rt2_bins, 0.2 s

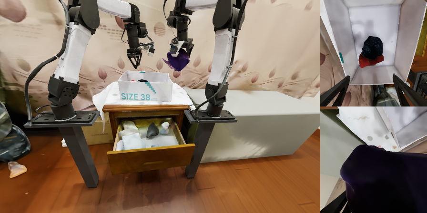R 328 -234 491, 27 -28 -92, 71 71 -1, 68. L 318 48 425, -1 -12 -99, -99 12 0, 92. Camera -410 9 548, 86 -14 -49, -13 -99 7

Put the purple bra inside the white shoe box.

0 128 128 128 128 128 128 77 129 123 115 126 128 125 0
